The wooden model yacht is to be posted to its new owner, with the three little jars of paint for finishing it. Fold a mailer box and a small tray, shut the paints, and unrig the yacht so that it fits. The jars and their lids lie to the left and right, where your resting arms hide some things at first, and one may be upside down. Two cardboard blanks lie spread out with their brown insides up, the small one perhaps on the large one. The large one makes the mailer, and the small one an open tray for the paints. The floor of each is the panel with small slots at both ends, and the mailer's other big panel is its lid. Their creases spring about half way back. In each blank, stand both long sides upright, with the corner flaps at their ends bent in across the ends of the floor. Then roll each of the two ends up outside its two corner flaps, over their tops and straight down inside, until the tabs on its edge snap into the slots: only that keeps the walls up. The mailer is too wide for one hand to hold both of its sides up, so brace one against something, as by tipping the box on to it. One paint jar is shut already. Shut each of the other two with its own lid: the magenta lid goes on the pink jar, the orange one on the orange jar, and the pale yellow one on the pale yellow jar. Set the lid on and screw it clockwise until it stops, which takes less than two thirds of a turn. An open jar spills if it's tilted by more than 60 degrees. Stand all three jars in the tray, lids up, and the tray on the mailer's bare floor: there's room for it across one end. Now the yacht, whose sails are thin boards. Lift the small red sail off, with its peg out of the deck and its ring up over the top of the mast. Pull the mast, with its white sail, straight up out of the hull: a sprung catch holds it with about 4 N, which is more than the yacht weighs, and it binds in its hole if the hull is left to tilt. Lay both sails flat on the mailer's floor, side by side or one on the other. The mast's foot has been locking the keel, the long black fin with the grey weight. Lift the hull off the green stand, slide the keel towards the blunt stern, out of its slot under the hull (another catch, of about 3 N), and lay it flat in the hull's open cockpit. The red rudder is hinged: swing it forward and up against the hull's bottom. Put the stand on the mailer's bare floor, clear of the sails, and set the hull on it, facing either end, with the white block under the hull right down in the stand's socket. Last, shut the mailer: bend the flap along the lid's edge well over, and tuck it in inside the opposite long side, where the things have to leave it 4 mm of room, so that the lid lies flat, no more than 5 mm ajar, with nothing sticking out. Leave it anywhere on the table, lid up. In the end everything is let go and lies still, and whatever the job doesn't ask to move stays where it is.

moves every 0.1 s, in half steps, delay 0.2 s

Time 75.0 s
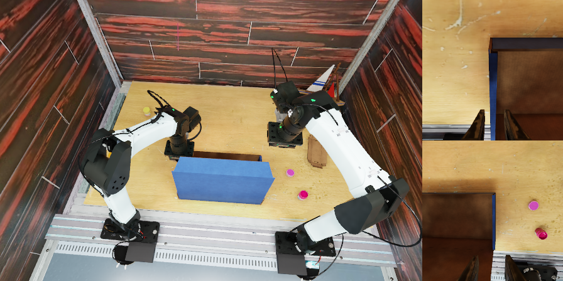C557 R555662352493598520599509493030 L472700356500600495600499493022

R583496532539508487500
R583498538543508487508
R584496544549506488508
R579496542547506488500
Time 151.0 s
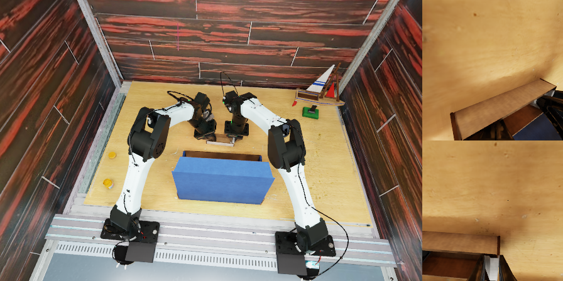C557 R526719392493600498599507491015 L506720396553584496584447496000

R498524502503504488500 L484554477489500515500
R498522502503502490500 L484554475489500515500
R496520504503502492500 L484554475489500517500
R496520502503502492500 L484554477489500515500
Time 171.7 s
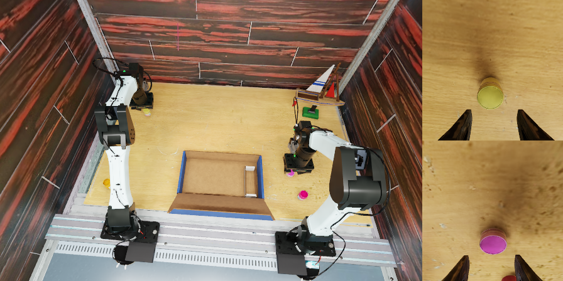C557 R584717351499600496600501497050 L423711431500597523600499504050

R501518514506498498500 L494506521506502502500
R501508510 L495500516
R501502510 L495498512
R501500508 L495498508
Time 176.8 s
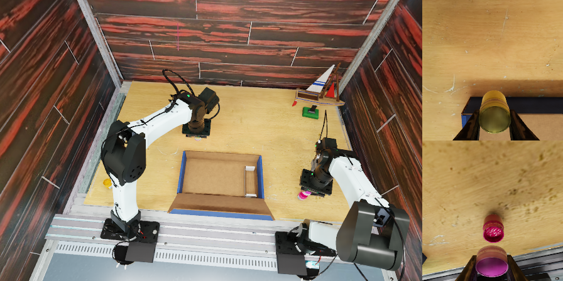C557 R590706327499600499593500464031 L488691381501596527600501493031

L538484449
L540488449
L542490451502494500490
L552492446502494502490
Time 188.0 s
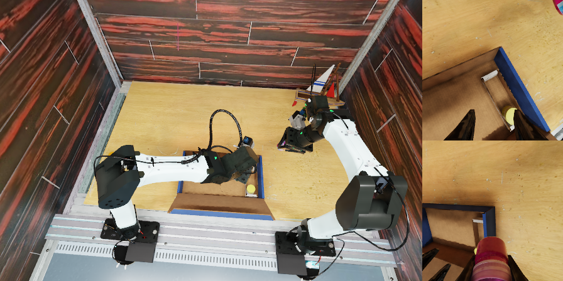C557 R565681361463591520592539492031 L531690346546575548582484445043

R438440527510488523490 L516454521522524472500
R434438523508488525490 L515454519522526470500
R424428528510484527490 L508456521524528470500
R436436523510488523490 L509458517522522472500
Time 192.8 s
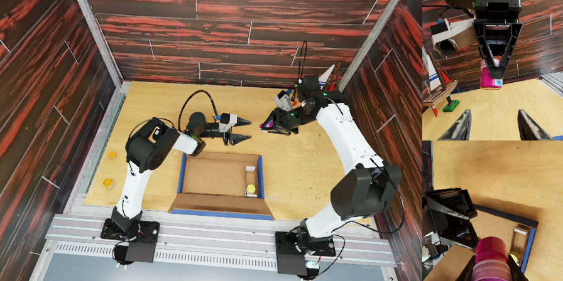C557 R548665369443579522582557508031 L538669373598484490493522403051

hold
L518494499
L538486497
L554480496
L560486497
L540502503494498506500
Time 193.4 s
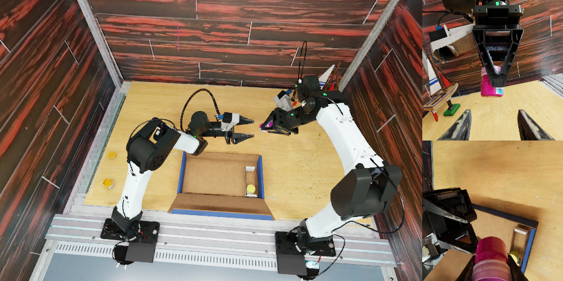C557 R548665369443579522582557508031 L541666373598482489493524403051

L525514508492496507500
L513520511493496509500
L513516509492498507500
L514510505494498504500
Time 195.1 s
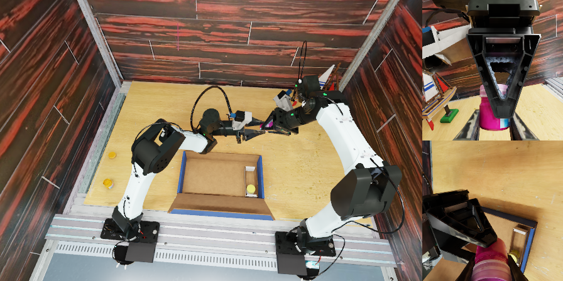C557 R548665369443579522582557507031 L549664372598484490494523403032

L500504500
R500498498500498500518 L500504500
R500498498500498500518
R498498498500498500513
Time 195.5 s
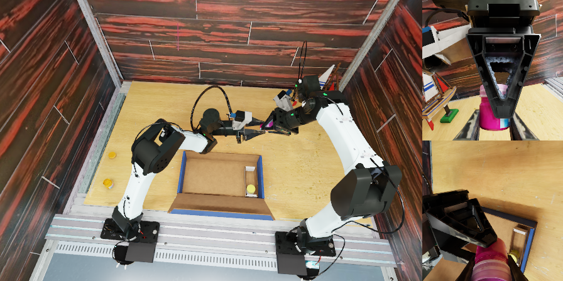C557 R548665369443579522582557507033 L549664372598484489493523403032

L498492498
L496486498504498496490
L496486498504498496490
L496486498504498496490
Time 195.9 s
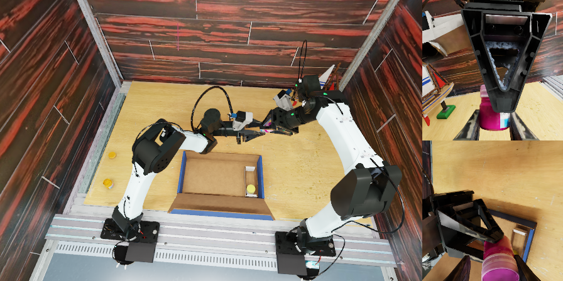C557 R548665370443579522582556508048 L549667373598486489492520402031

L496488498504498496490
R508492499 L496488498
R516486501 L498490498
R516486503 L498492498
R518486501 L498496498
R518488501
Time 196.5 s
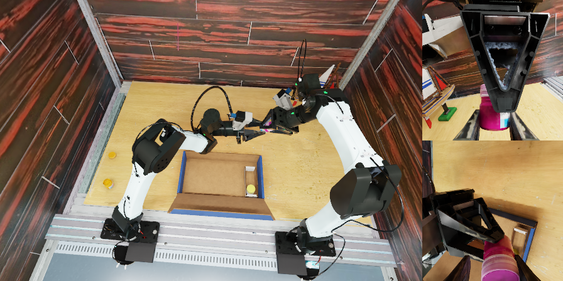C557 R548663369443580521582556509048 L549665372598485489493522403031

R520488502 L500496498
R518492501 L500492498
R516496499521470490500 L500492498
R512502499545438482500 L500492498
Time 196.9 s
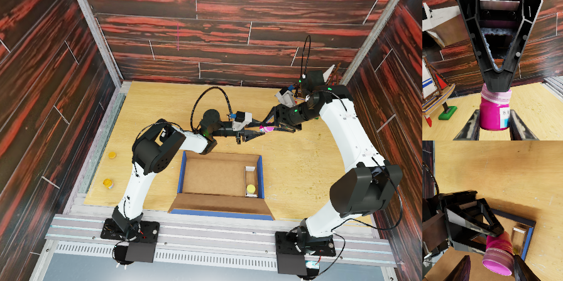C557 R550661370443579521582556510048 L549666373598485490493521403031

R510502499564410475500 L500494498
R510502501576396470500 L500496498
R510502501582390468500
R508502501584386467500
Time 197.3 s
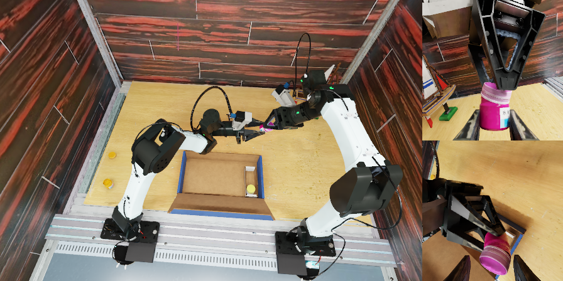C557 R550661370443579521578545544048 L549665372598485490494522403031

R508502501584386465500
R508502501586384465500
R508502501586384465500
R508502501586384465500
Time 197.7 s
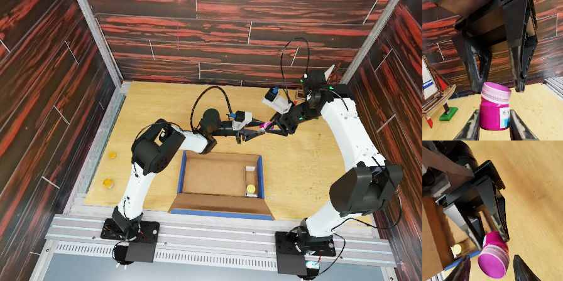C557 R551661370443580521543507590048 L549665372598485490494522403031

R510502501586384465500
R510502501586384465500
R508502501562416475500
R508502501537450485500
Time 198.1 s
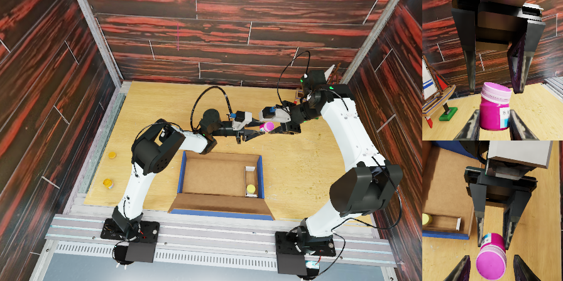C557 R551661370443580521485465593048 L549665372598485490493522403031

R508502501517476493472
R508500501508490497472
R508502501504498500485
R508502503502502500489
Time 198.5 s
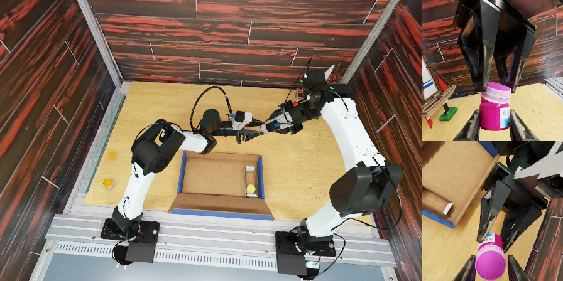C557 R551661371443580521457450575033 L549665372598484490494522403031

R508502501500502500489
R508502501500504500489
R506502502
R506504502
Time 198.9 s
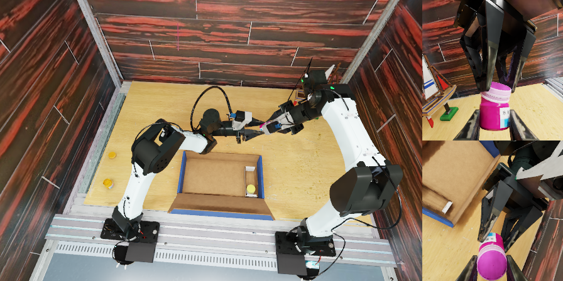C557 R551660371443579521456449574031 L549665373598484491494522403031

R504504500
R504504500
R500506502
R498510502
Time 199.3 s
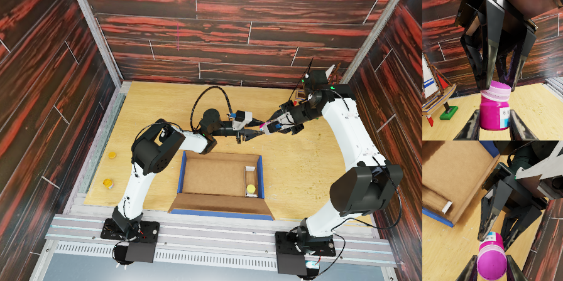C557 R551661371443579521457449574031 L549665373598485491494521402031

R496510504
R498508502 L500496498
R498504504 L500494498
R498504502 L500492498
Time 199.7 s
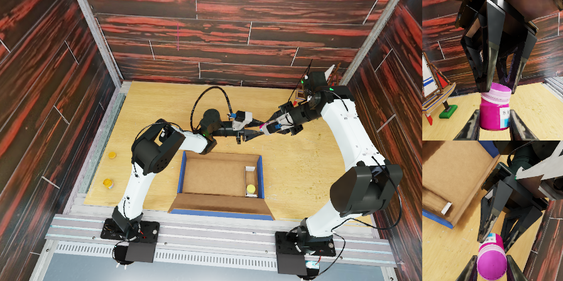C557 R551662371442579521457449574031 L549666373599486491494520402031

R498504502 L500492498
R498504502 L500494498
R498504502 L500494498
R500504504 L500494498
R500504504 L500494498
R500504504 L500494498
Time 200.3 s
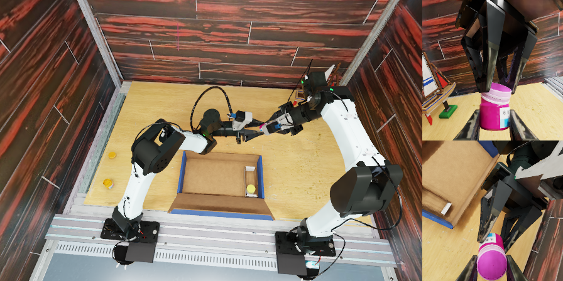C557 R551662371442579522458449575031 L549666373599486491494520402031

R500504504 L500494498
R500502504 L500494498
R500504502 L500494498
L500494498
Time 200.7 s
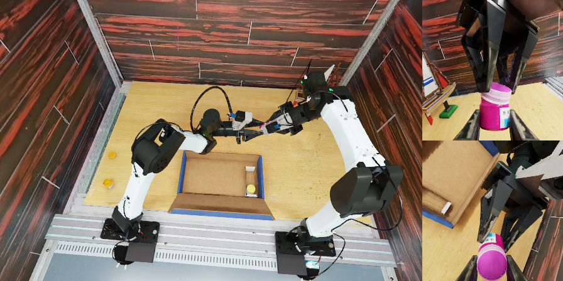C557 R551662371443579522458449575031 L549666373599486491494520402031

L500494498
L500494498
L502494498
R502502502473536510490 L502494498
R502502502445572520490 L502494498
R502502502422604530490 L502494498
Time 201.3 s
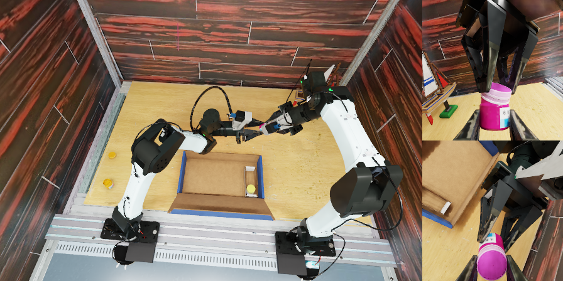C557 R551662371443579522459449576031 L549666373599486491494520402031

R502504500410620535490 L502494498
R502504500405628537490 L502494498
R502506500401630538490 L502496500
R502506498399632540490 L502496502
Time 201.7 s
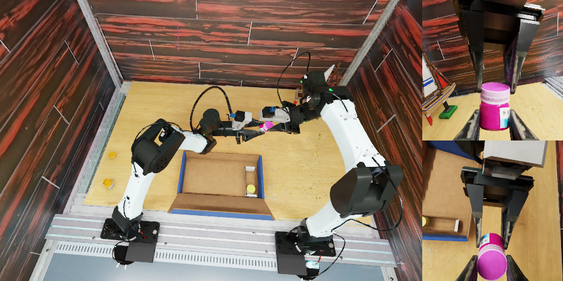C557 R551662371442579523504475597031 L549666373598485490494520402031

R502506496397634540490 L502496502
R500506496397634542490 L502496502
R500500500500500500490 L502496504
R500500500500500500490 L503494508
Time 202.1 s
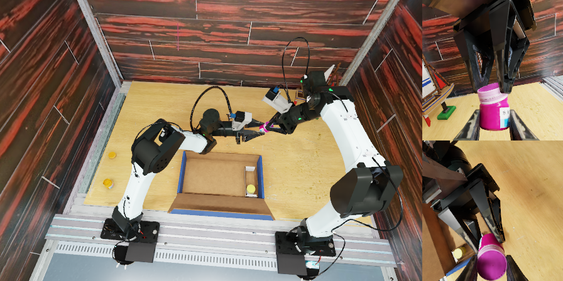C557 R551662371443579523560521577031 L549666372598486489492521402031

R500500500506492498490 L501494508502494498490
L500496506
R500502496 L502496504
R500502496 L500496502
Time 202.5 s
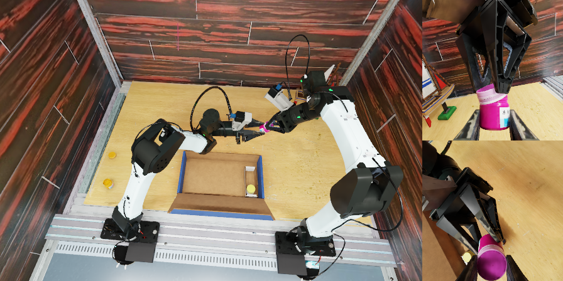C557 R551661371444579524565525572031 L549666372598485489493521403031

R500502494
R498502494519468490490
R498502494542434479490
R500502494562406469490
R502504494575388464490
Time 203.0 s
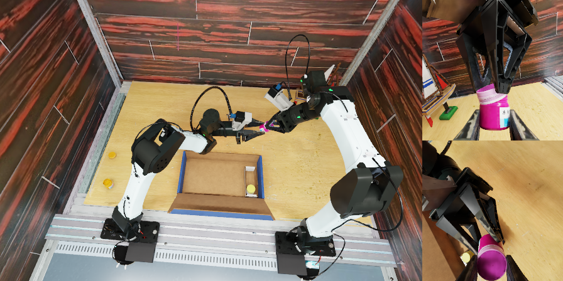C557 R551661371444579524562521575031 L549666373598485490494522403031

R500500500500500500490
R500500500500500500490 L498496498
R500502498490510503490 L498496498
L498496498
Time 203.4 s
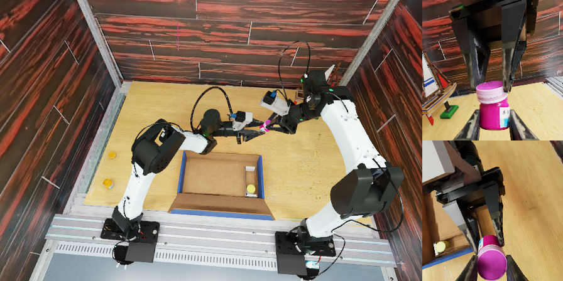C557 R551661372443578525539499592031 L549666373599485492495521402031

hold
R500502498508484495490
R500502498517472491490
R500502498525462488490
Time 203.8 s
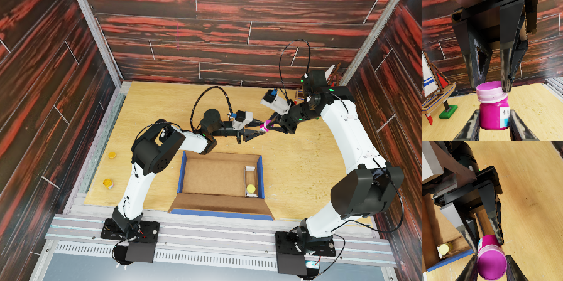C557 R551661372444579526542500591031 L549666373599485492495520402031

R502502498529456486490
R502504498531454484490
R502506498531452482490
R502506498531452482490 L498502496
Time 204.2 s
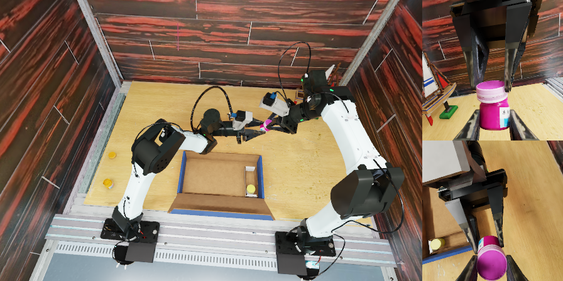C557 R551660372443578526528489595031 L549665373599485492495520402031

R500504498531452484490 L500506494
R502504498531452484490 L500506494
R502502500533452483490 L500506494
R502502500533450481490 L500506494
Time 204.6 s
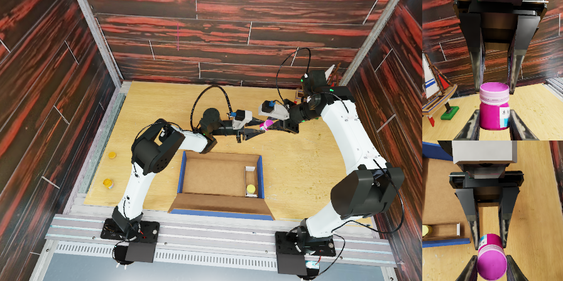C557 R551660372444579525507474596031 L549665374598485491495521402031

R502502500533450481490 L500506494
R504502502535450481490 L500504494
R504502502535452481490 L500504494
R504502504535452481490 L502504494
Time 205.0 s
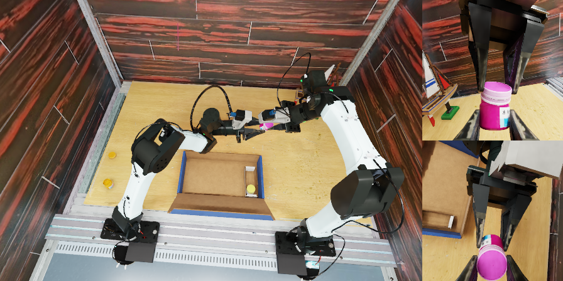C557 R550660372443579525484460590031 L549665374598485492495521402031

R502502504535452481490 L502506496
R502500504527464486490 L502506496
R502500504517474491490 L502506494
R502500504512484493490 L502506494
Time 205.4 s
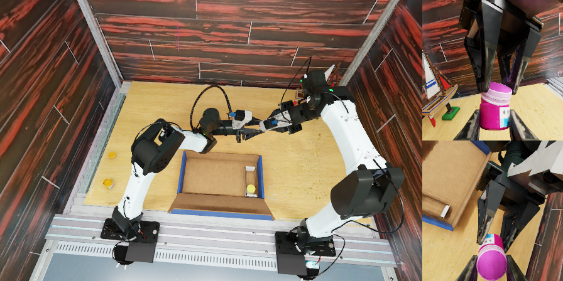C557 R551660372444579525464450579031 L549665374598484491495522403031

R502500504508488495490 L502506496
R502500506506492496490 L502506496
R502500506506494498490 L502506496
R502500506 L502506496
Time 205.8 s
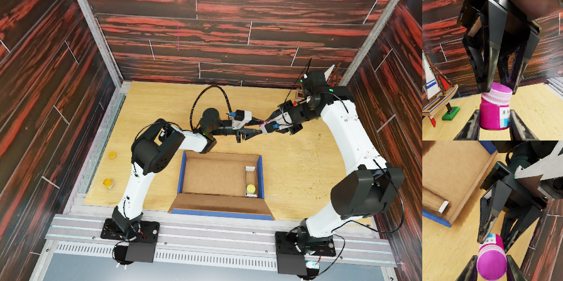C557 R551660371444579525458447574031 L549665374598484491495522403031

R502500506 L502506496
R502498506 L502506496
R502498506 L502504498
R503496508
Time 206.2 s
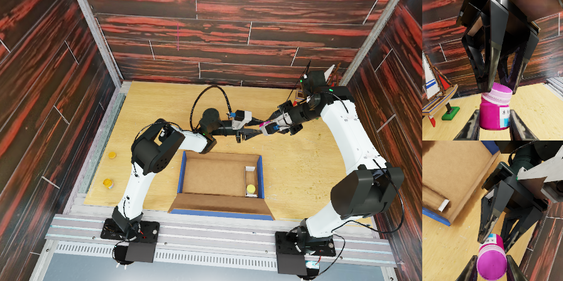C557 R551661371444579524455447572031 L549665373598484491495522403031

R503496508
R502496506
R506488504
R508480499
R514472495
R522466494 L502506500
R520472496 L500510502
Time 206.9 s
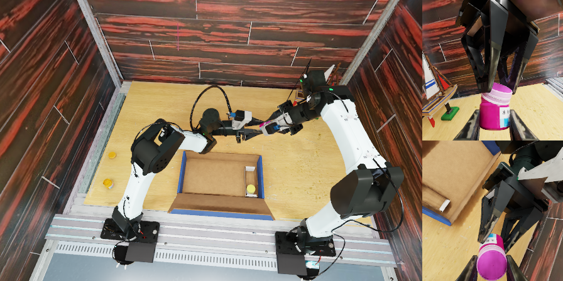C557 R551660371444580523455447572031 L549664373598484491495522403031

R514478501 L498512506
R510486503479538512490 L499514508
R508486503454572524490 L497514508
R508486503432602533490 L499514508
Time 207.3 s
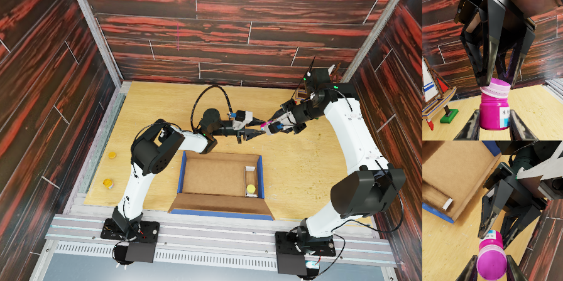C557 R552658370445580523455448573031 L549663372598484490494522403031

R508486503423620538490 L499514508
R508486505417628541490 L499512508
R508488503413632541490 L499512510
R508488503413634541490 L497510512
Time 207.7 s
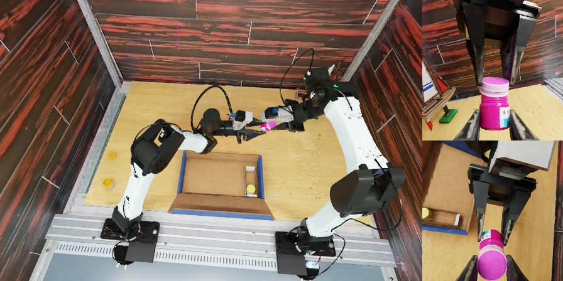C557 R552658370444580522495471596031 L549664371598484489493522403031

R508490497409634541490 L497508516
R501494486405632545490 L498506522498490498490
R492492479404630552490 L498506526498488498490
R490490477438598549490 L500506524496488498490
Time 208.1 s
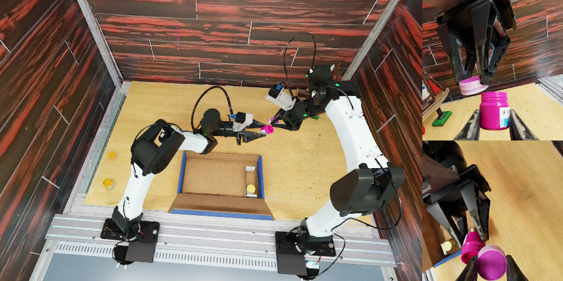C557 R555658373448581527556509582031 L549664369598485484488523403031

R490490479473570542490 L502508520496490500490
R488490477503546538490 L501510516496494500490
R484480479521532535490 L501506512
R483476489531524532490 L499498508
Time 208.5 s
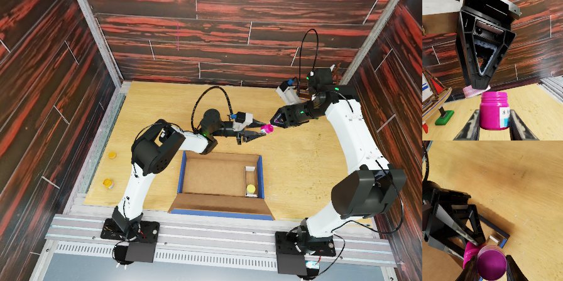C557 R556660373448579532583537542031 L550665370598485487490523403031

R484474497535522531490 L498496504
R482478499532516530490 L498496502
R480482500528512526490 L500496500
R480482500518506521490 L500496498
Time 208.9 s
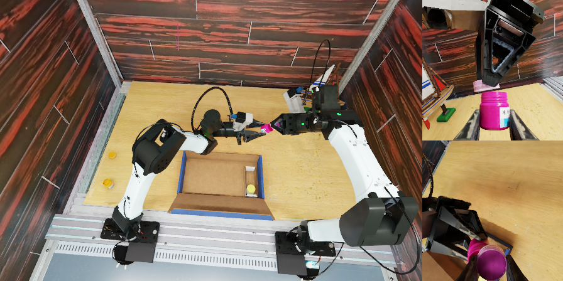C557 R556661372448568551585538536031 L550666371598485489492522403031

R481484493509502517490 L502494498
R483484487503498514490 L502494498
R483488481499496512490 L502496498
R482492475497496510490
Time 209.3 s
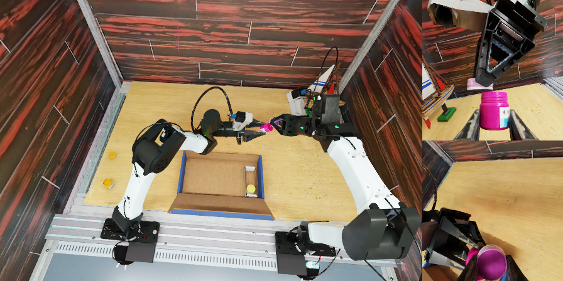C557 R556660375448559561585539535031 L549665372598485489493521403031

R482496473495496510490
R484496475495494508490
R485496481496494506490 L500502496
R489500487496494504490 L500504496
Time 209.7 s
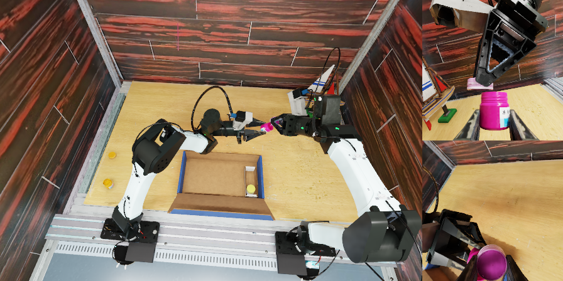C557 R556659374447558562585541534031 L550665372598484489493522403031

R493502490 L500506498
R498502494 L500506498
L500506498
L500504498
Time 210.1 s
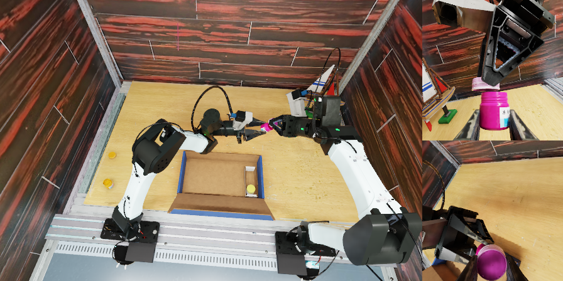C557 R554658372444557560583544536031 L550664372598484489493522403031

L500504498
L500504498
L500504500
L500504500
